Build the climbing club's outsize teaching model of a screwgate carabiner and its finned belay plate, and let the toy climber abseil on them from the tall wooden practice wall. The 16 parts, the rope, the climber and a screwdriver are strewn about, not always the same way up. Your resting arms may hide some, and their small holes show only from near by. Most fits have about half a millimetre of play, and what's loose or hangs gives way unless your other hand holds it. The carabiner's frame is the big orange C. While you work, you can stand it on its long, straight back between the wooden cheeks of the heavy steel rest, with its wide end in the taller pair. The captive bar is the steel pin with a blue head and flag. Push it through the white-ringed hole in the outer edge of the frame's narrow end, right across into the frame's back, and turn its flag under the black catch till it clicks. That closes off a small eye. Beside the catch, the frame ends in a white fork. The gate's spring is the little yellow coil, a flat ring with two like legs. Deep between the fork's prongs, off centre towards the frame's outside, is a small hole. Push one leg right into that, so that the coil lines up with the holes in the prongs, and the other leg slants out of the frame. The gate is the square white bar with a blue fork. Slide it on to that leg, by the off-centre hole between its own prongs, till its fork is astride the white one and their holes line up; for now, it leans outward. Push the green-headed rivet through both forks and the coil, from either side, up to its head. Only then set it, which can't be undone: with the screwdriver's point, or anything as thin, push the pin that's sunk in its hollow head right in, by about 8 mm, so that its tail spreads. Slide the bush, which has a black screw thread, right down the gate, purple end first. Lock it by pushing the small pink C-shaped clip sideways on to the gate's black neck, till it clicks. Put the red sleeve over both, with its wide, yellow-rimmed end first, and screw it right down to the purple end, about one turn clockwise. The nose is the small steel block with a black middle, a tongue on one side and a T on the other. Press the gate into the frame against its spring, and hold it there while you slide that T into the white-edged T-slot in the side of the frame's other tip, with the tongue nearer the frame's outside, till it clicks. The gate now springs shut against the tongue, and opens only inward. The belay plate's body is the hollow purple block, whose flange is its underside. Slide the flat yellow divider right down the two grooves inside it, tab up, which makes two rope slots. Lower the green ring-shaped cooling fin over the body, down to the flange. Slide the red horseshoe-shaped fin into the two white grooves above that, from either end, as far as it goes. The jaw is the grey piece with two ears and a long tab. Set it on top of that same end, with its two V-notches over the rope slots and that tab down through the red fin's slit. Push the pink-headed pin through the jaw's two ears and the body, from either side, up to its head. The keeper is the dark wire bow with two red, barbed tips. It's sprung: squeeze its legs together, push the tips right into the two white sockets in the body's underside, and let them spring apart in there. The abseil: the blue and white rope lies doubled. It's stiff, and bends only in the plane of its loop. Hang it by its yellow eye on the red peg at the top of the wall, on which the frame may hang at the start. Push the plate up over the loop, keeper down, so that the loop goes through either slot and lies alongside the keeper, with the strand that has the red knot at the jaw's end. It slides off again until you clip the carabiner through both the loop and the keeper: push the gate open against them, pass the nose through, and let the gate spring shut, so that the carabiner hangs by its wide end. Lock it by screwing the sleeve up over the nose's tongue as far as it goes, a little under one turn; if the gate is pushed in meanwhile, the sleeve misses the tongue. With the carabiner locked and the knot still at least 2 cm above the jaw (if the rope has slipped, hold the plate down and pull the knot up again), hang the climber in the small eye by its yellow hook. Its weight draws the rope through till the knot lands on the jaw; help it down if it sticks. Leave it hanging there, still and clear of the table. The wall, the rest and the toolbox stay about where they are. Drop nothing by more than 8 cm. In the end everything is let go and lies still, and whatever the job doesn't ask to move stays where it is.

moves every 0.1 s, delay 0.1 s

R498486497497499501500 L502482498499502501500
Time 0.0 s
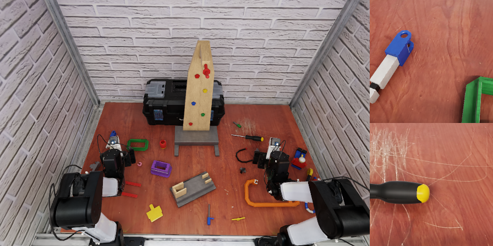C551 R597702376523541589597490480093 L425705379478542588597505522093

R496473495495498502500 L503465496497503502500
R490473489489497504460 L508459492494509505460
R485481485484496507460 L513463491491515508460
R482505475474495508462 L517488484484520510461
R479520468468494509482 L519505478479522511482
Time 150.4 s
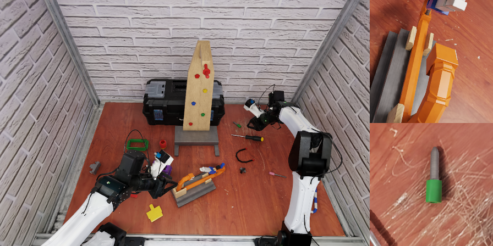C551 R584703416466586539575500566034 L491681329578557527553463424035

R502501504 L503494508522503498500
R501501503 L503493508522503498500
R500502501 L503493508522503498500
L503493507522502498500
L503493507522502497500
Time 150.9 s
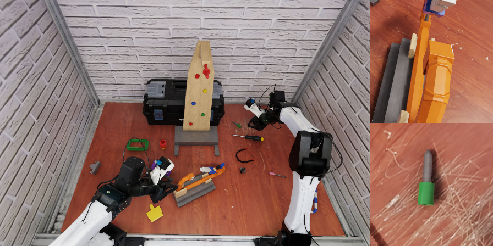C551 R585703417466585541574497567034 L492684328580552532549476416035

L503492507522502497500
L503492507521502497500
L503492507521502498500
L503492507522502497500
L503490507518501498500
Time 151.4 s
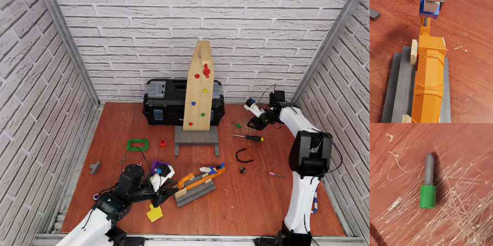C551 R584703417465584541574498567034 L492686328581545536546488412035

L502487508515500498500
L502484508512500498500
L501486508510499498500
L500487507509499498500
L500488507509499498500
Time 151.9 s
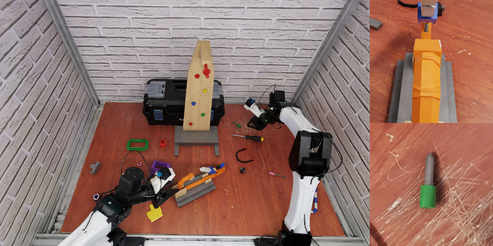C551 R584703417465584541574498567034 L493686328582542539545495411035

L500490505507500498500
L500494504504500499500
L500498502
hold
hold
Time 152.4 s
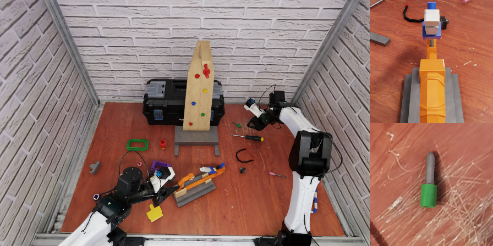C551 R584703417465584541574498567034 L493683329583538541544500410035

hold
R492510506499502500500
R484520512499503500500
R484520513500503500500
R482519515501503499500
R483512517503503499500
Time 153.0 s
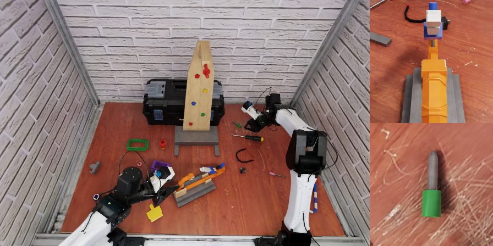C551 R582710418465585539575501566034 L493683329583538542545501411035

R486510518503504499500
R491506514503503499500
R493504514503503498500
R494499515504502498500
R494499515504502498500
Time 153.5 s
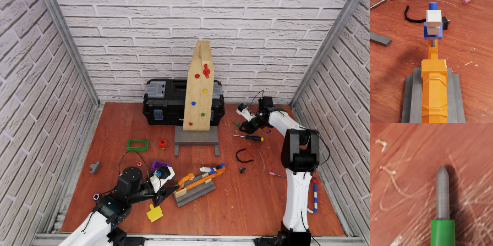C551 R578717420465586539577502564034 L493683329583537542545501411035

R493499513504501499500
R494499512503501499500
R494498512504501499500
R494499513503501498500
R493499513503500498500
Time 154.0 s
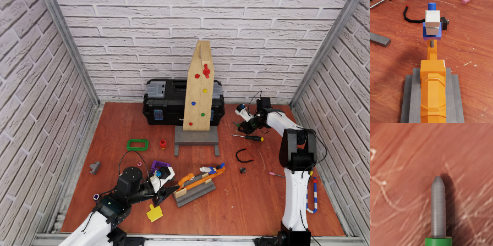C551 R577719422466585539577502564034 L493683329583537541544500410035

R493498511503500498500
R494498508
R495498506
R496498505
R496498505
R496498505
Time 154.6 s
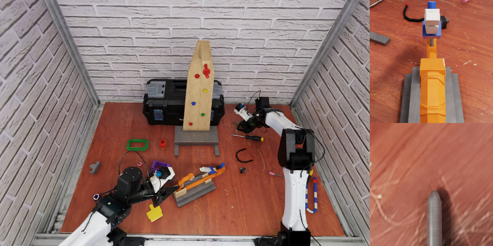C551 R576720424466585541577500564034 L493683329583538541544500410035

R497498505
R498498504
R500498502
R501498501
R501498501
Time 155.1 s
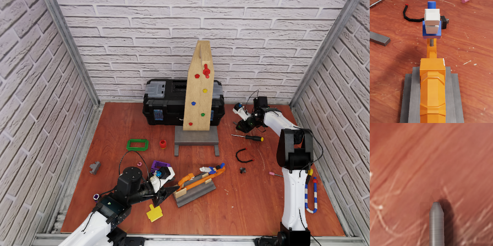C551 R575720425467585541577499564034 L493683329583538541544500410035

R501498501
R501498501
R501498501
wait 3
R500499500500500501494
R500499500500500501494
R500499500500500501488
R500499500500500501488
R500499500500500501488
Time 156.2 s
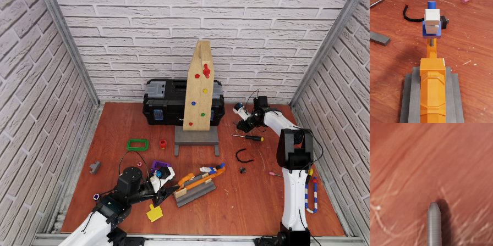C551 R575720425468585542577498564021 L493683329583538541544500410035

R499499500500500501490
R499499500500500501492
R499499500500500500492
R499499500500500500495
R499499500500500500495
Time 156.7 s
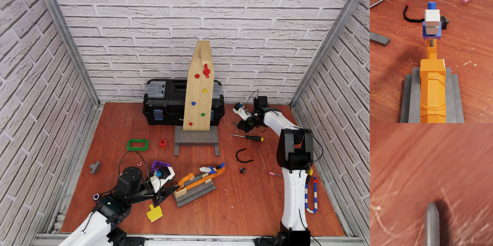C551 R575719425467585542577499564014 L493683329583538541544500410035

R500500500500500500504
hold
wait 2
L506503502
L510505504
L512505506
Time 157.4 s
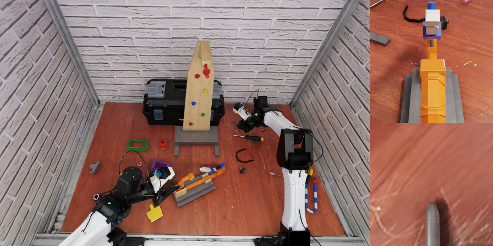C551 R575719425467585542577499563014 L494684329583538541544500410035

L509503506
L508500507502498498500
L508499507503498498500
L509501506502499498500
L509502505
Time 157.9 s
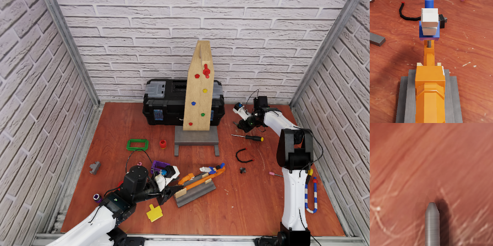C551 R575719425467585542577499563014 L497686331583539540543499410035

L508503505
L507501504
L505501504
L502501503
hold
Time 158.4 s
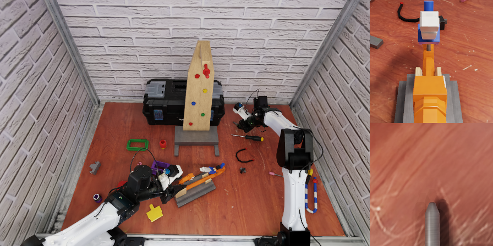C551 R575719425467585542577499563014 L500687332583539539543499410035

hold
hold
L500502500
L500503499
L500504499
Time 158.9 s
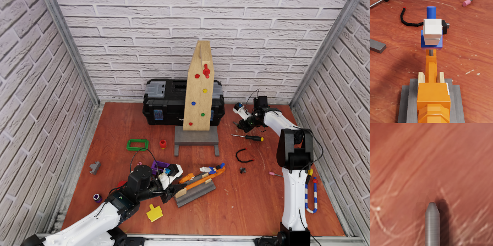C551 R575719425467585542577499563014 L500686333583537541544500410035

L499505499
L499504499
L500503499
L500502499
hold
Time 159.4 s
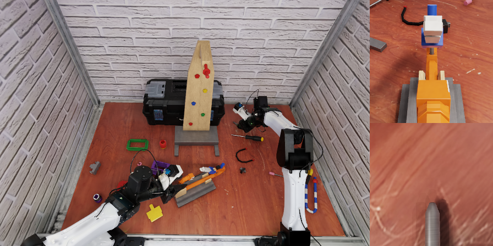C551 R575719425467585542577499563014 L500687333583538541544500410035

hold
L500500500500500500494
L500500500500500500494
L500500500500500500488
L500500500500500500488
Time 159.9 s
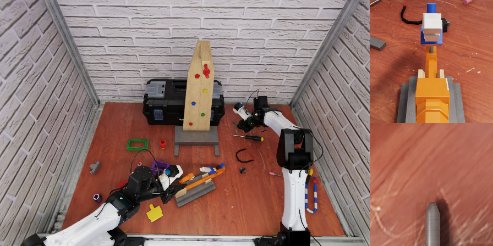C551 R575719425467585542577499563014 L500687332583538541544500410028

L500500500500500500488
L500500500500500500489
L500500500500500500490
L500500500500500500491
L500500500500500500494
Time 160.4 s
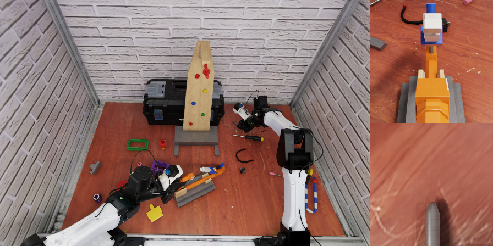C551 R575719425467585542577499563014 L500687332583538541544500410016

L500500500500500500494
L500500500500500500504
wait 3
R500480497
R501459495
R504446477500502501500
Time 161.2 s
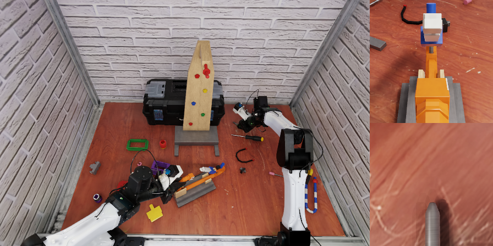C551 R575719425467585541577499563014 L500687332583538541544500410016

R507436460502503501500
R505439449501505501500
R503448453502507500500
R502462458501508500500
R503480467499507499500
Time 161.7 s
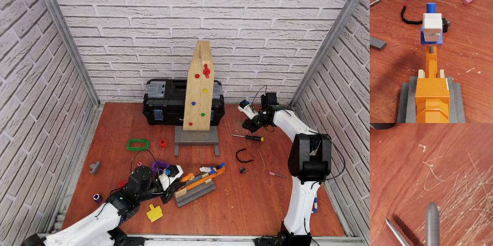C551 R576701410468585542579500561014 L500687332583538541544500410016

R502485467498508498500
R499484465498509497500
R496482456498510496500
R496480465500509496500
R496481465500510496500
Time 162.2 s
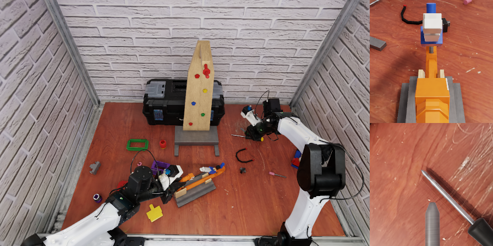C551 R575697396472587540584502554014 L500687332583538541544500410016

R497486463500512496500
R496491455498513495500
R497491464499511495500
R497490466501511495500
R498493463501512495500
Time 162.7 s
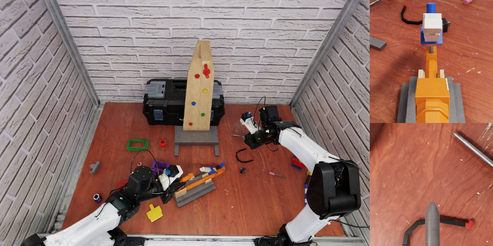C551 R571693382479589541589500546014 L500687332583538541545500410016

R496497454500513494500
R498494465501512495500
R497494466502512495500
R497498465503512495500
R495501459503512495500
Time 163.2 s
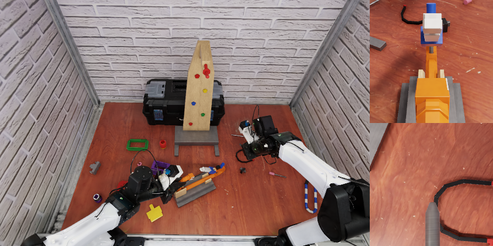C551 R566692368486590542592496538014 L500687332583538541545500410016

R492499458505511496500
R492498461506511497500
R496499470506510498500
R494501471506509499500
R491502471507508500500
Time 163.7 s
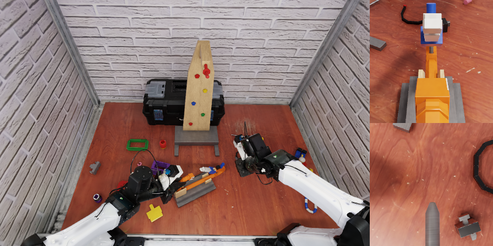C551 R558692352490588546594494534014 L500687332583538541545500410016

R494501478507506499500
R491500480508504501500
R488499480509503503500
R492499484508503502500
R487498483508501504500
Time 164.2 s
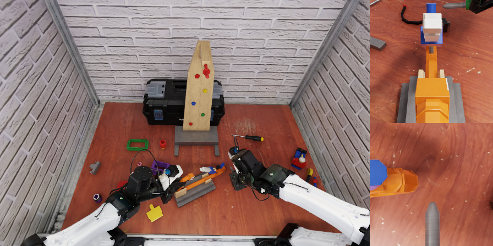C551 R551695340487586549593494536014 L500687332583538541545500410016

R485498484509501505500
R487499485508500504500
R488499487507500505500
R490497492507501505500
R490497491507500505500
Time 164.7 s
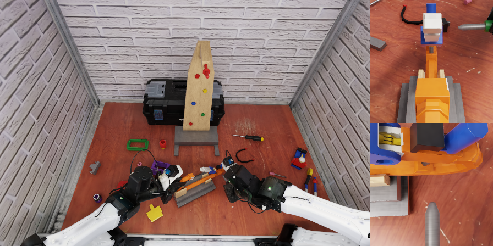C551 R543696332480584551591497541014 L500687332583538541545500410016

R491497491506500505500
R495496496506501504500
R497496503506502503500
R497497507506503502500
R497497510505503502500
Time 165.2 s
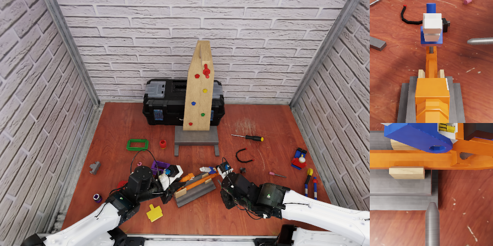C551 R539696329474582551589500545014 L500687332583538541545500410016

R497499510505502501500
R496498511505502501500
R496497511505502501500
R498496509504502501500
R499494508504502501500
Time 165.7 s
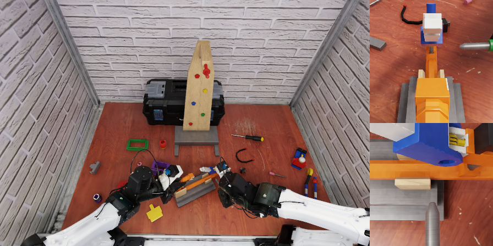C551 R536697330473581552589501545014 L500687332583538541545500410016

R500493507505502502500
R500493507505501501500
R501493507505501501500
R501493506504502501500
R502494506504502501500
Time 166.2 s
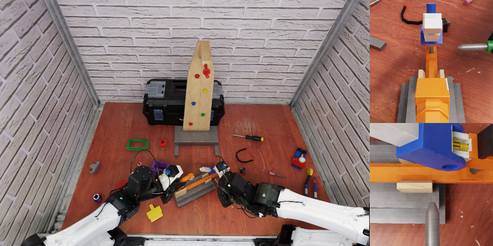C551 R536697330473581552589501545014 L500687332583538541545500410016

R502495505503502501500
R502496504503501501500
R502497502
hold
R501502499
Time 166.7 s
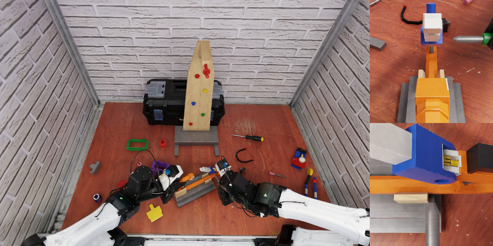C551 R536694332472578556590500544014 L500687332583538541545500410016

R501503499
R501504499
R501504499
R501504499
R501503499
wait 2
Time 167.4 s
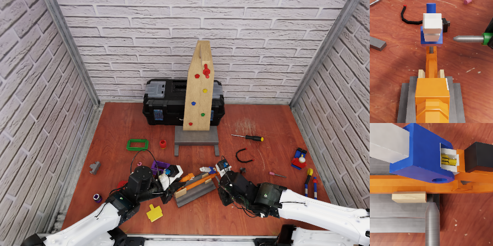C551 R536695332473578556590500544014 L500687332583538541545500410016

hold
R500501501499500499500
R500502503
R500502505498500499500
R498501505
R495498505
R493496505
R492494504
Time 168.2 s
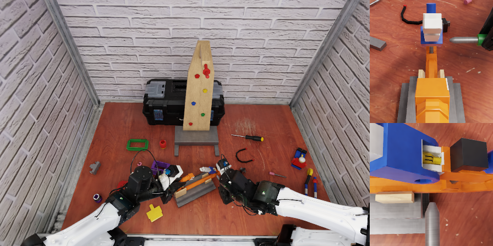C551 R538697334476580555590498543014 L500687332583538541545500410016

R492492503
R492491502501499503500
R492491502
R492491502
R492491502
R494493502
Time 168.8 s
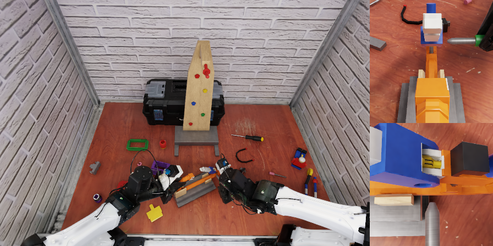C551 R538697334476580555590498543014 L500687332583538541545500410016

R496496501
hold
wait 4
R499500501
R499500502
R498500504
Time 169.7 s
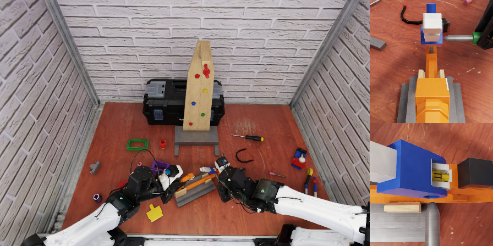C551 R536696335474579555590500543014 L500687332583538541545500410016

R498500504
R498500505
R498499505
R498499505
R497499505
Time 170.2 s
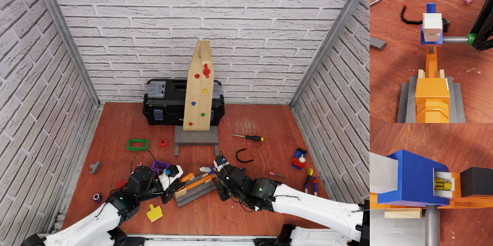C551 R535696336474580555590500543014 L500687332583538541545500410016

R498499504
R499500503
R499499502
hold
hold
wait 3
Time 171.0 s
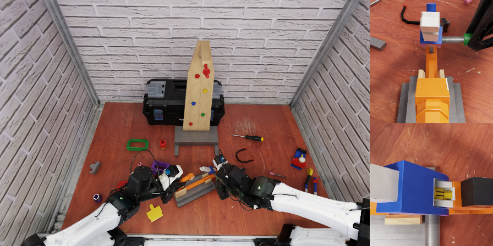C551 R535696337474580555590500543014 L500687332583538541545500410016

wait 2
R499499503
R497500506
R497500506
R497500506
R497500506
R497500505
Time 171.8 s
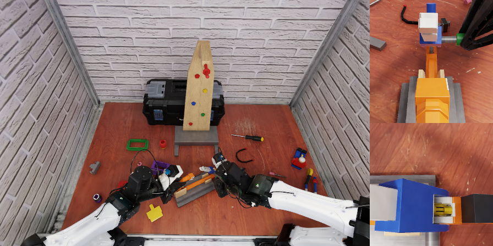C551 R534696339474579555590500543014 L500687332583538541545500410016

R497500506
R497500506
R497500505
R497500506
R497500506
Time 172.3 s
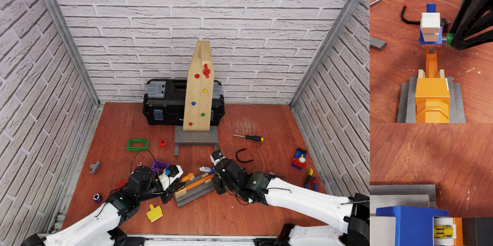C551 R533696342474579555590500543014 L500687332583538541545500410016

R497500506
R498500504
hold
hold
hold
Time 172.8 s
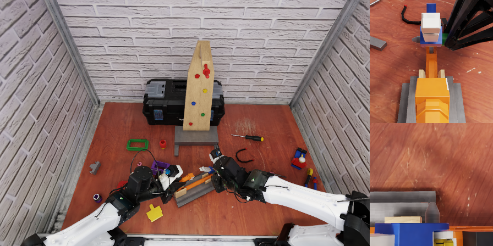C551 R532696343474580555590500544014 L500687333583538541545500411016

R499500500500500500515
R499500500500500500515
R500500500500500500510
R502501499
R502502498
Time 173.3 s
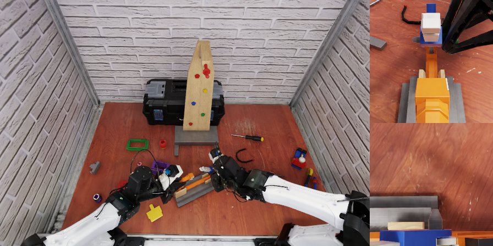C551 R531695344473579555590500544028 L500687333583538541545500411016

R502502498
R502502498
R502502498
R502502498
R502502498
R502502498
R502502499
R501501499
hold
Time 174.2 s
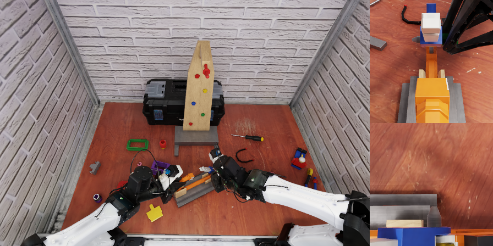C551 R531695343473579555590500544028 L500687333583538541545500411016

R512487494499498498500
R523473489499497496500
R532461506499492492500
R534455526499487490500
R533468535497484488500
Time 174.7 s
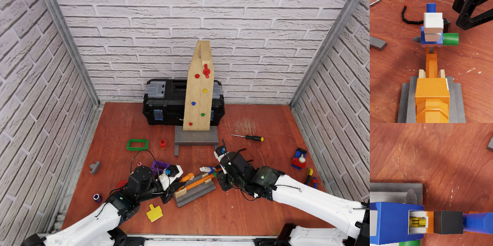C551 R538687345475580554589497546028 L500687333583538541545500411016

R529484529494480488500
R523496520491478488500
R520500521490477491500
R518499525491478494500
R518500527491478496500
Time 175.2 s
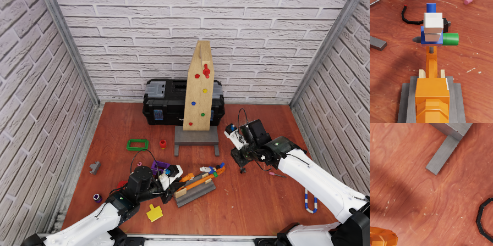C551 R552679361478586546581489558028 L500687333583538541545500411016

R509502515493482498500
R508505515493482500500
R509508518493482501500
R513509528492481502500
R510508520494485502500
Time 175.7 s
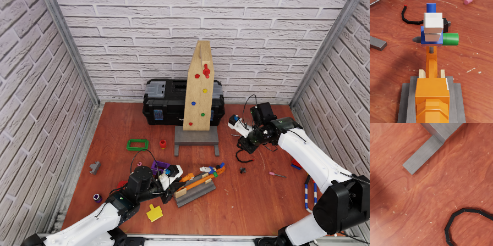C551 R559680372474590535569492572028 L500687333583538541545500411016

R508511517495484503500
R508512517495484504500
R511514526495483505500
R510513519495487504500
R510516516496487505500
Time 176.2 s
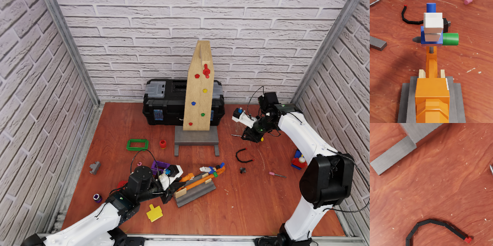C551 R567684385469591527558496581028 L500687333583538541545500411016

R509516515496485505500
R512518523497484506500
R509516516497488505500
R511520513497487505500
R510519512498486506500
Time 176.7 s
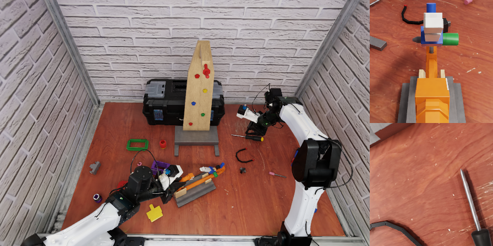C551 R574691395464591521547498588028 L500687333583538541545500411016

R511520518499485507500
R510520512498488506500
R509519506498489505500
R504515502498489505500
R503512503499490505500
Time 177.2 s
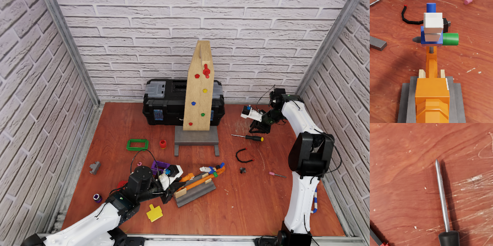C551 R581697403459589518536498593028 L500687333583538541545500411016

R501513502499491505500
R502513499497493505500
R502512498497494505500
R501510499497495505500
R500510497497495505500
